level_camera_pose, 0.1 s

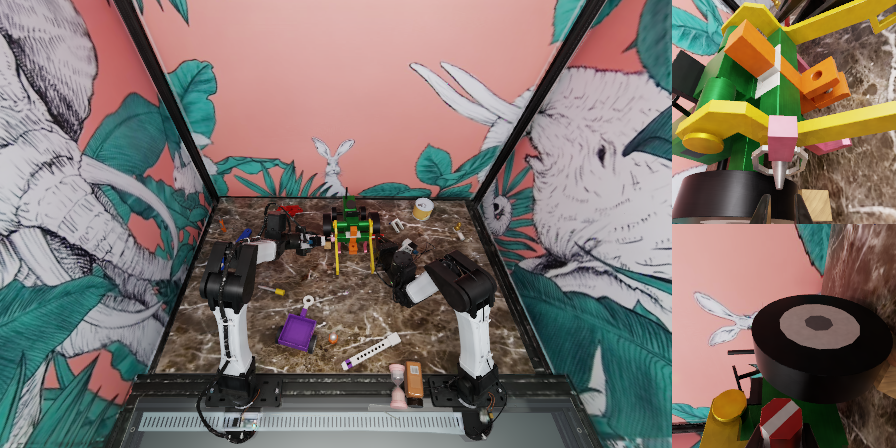R 164 790 583, -27 8 96, 0 100 -9, 17. L -36 789 577, 87 36 35, 4 64 -77, 12. Camera 880, 1 77 63, 100 -2 0
R541697396473508596500600491017 L491697394587536535504564423012

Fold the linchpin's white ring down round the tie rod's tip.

R541697396473508596500600492000 L494700397587536535504564424011
